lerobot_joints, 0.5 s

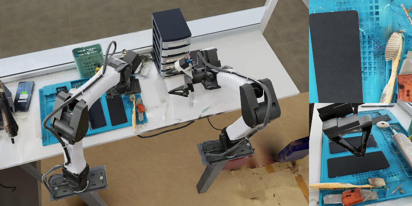R joints 6 80 42 -9 -68 -44, 277 -125 173, 16 95 -26, 99 -17 -2, 91. L joints -43 105 90 -65 -10 -42, 298 71 127, 25 1 -97, 0 -100 -1, 91. Camera -341 85 1106, 50 -11 -86, -23 -97 0
{"right_j1.pos": 5.8, "right_j2.pos": 79.8, "right_j3.pos": 41.6, "right_j4.pos": -9.4, "right_j5.pos": -68.2, "right_j6.pos": -43.7, "right_grip.pos": 99, "left_j1.pos": -42.8, "left_j2.pos": 105.3, "left_j3.pos": 89.7, "left_j4.pos": -64.8, "left_j5.pos": -9.5, "left_j6.pos": -41.8, "left_grip.pos": 100}

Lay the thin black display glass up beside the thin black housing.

{"done": true}
